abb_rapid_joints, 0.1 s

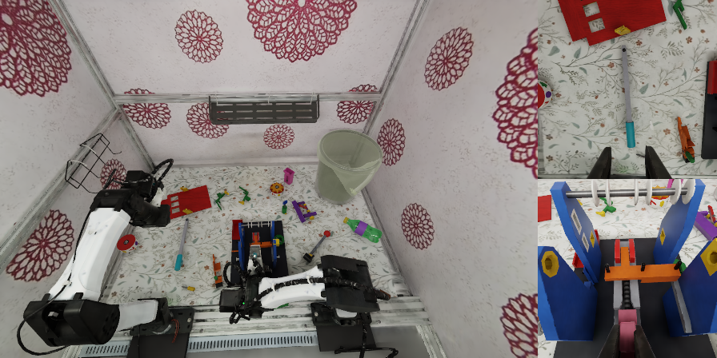R joints 87 99 57 -46 57 87, 157 -17 111, 85 -1 -53, -1 -100 -1, 12. L joints 0 76 79 -75 1 -1, 269 301 233, 32 -1 -95, 0 -100 1, 26. Camera -116 -46 884, 65 -3 -76, -4 -100 0
T_ROB_R: MoveAbsJ [86.5,98.9,57.3,-45.9,56.7,86.6], vmax, fine, tool0;
T_ROB_R: g_MoveTo 11.6;
T_ROB_L: MoveAbsJ [-0.4,76.1,79.0,-75.0,0.6,-0.7], vmax, fine, tool0;
T_ROB_L: g_MoveTo 26.0;

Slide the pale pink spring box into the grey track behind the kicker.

T_ROB_R: MoveAbsJ [90.6,100.4,62.0,-57.2,54.2,92.7], vmax, fine, tool0;
T_ROB_R: g_MoveTo 0.0;
T_ROB_L: g_MoveTo 25.7;
